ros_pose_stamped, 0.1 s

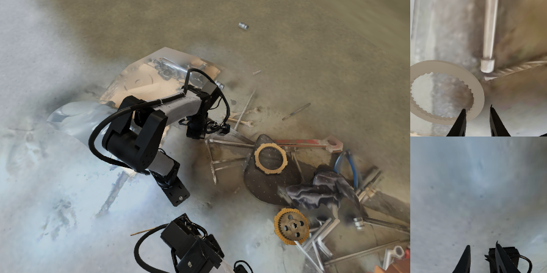R -41 -36 84, 0 -2 -100, 99 -11 0, 27. L 191 298 36, 0 0 -100, -71 -71 0, 26. Camera 0 0 812, 24 32 -92, 79 -61 0
right_pose: {position: {x: -0.0412, y: -0.0357, z: 0.0841}, orientation: {x: 0.744, y: 0.668, z: -0.005, w: 0.008}}
right_gripper: {position: 0.0270}
left_pose: {position: {x: 0.1913, y: 0.2976, z: 0.0360}, orientation: {x: -0.924, y: 0.382, z: 0.000, w: 0.001}}
left_gripper: {position: 0.0258}

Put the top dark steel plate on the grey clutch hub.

right_pose: {position: {x: -0.0411, y: -0.0356, z: 0.0844}, orientation: {x: 0.744, y: 0.668, z: -0.005, w: 0.007}}
right_gripper: {position: 0.0276}
left_pose: {position: {x: 0.1894, y: 0.2977, z: 0.0275}, orientation: {x: -0.924, y: 0.382, z: 0.003, w: -0.002}}
left_gripper: {position: 0.0257}
